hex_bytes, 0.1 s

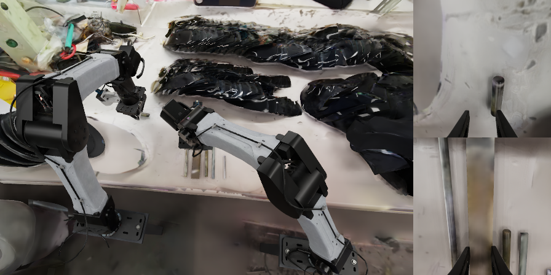R -40 708 297, -1 97 25, 100 2 -5, 26. L -247 691 401, -1 100 -5, 21 5 98, 32. Camera 733, -1 91 41, 100 1 0

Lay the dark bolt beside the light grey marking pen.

7FC800817800800800DB0800800800800800800A85
